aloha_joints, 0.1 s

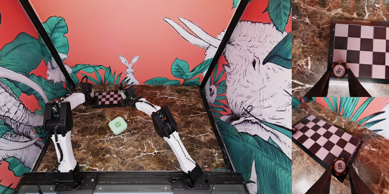R joints 38 147 121 -16 -1 -3, 532 100 57, 58 46 -68, 63 -77 1, 38. L joints -2 123 89 -27 -3 -6, 513 327 43, 46 7 -89, 15 -99 0, 39. Camera -105 -49 869, 64 -2 -77, -1 -100 2
[-0.040, 2.151, 1.551, -0.473, -0.059, -0.110, 0.43, 0.661, 2.559, 2.103, -0.277, -0.026, -0.047, 0.42]

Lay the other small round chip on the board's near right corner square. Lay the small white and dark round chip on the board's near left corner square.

[-0.040, 2.151, 1.551, -0.473, -0.059, -0.110, 0.38, 0.661, 2.607, 2.110, -0.271, -0.036, -0.047, 0.38]
